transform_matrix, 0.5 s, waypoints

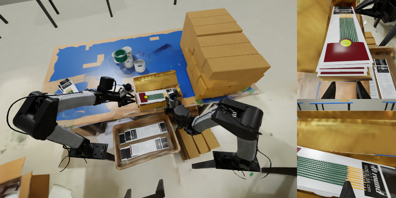R 319 -39 80, 88 44 -19, 44 -90 -2, 0. L 299 168 91, 23 -79 -58, -96 -28 1, 31. Camera -77 12 739, 51 8 -86, 7 -100 -5
right matrix: 0.177 0.441 0.880 0.319 0.067 -0.897 0.436 -0.039 0.982 -0.018 -0.188 0.080; gripper: 0.000
left matrix: 0.170 -0.959 0.229 0.299 -0.549 -0.285 -0.785 0.168 0.818 0.008 -0.575 0.091; gripper: 0.031

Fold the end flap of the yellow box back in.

right matrix: 0.193 0.441 0.876 0.319 0.103 -0.897 0.429 -0.043 0.976 0.008 -0.219 0.070
left matrix: 0.188 -0.953 0.239 0.309 -0.551 -0.303 -0.777 0.151 0.813 0.014 -0.582 0.089; gripper: 0.030
